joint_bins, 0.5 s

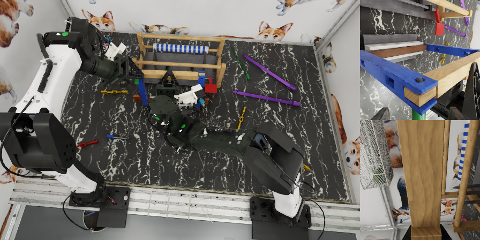R joints 66 120 77 36 59 96, 377 98 212, 100 5 -6, -6 0 -100, 20. L joints 2 98 89 -70 46 -9, 352 207 218, 18 -69 -70, 7 -70 71, 60. Camera -33 35 801, 40 3 -92, 8 -100 1

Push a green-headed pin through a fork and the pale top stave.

128 128 128 127 127 128 170 135 127 135 110 131 140 174
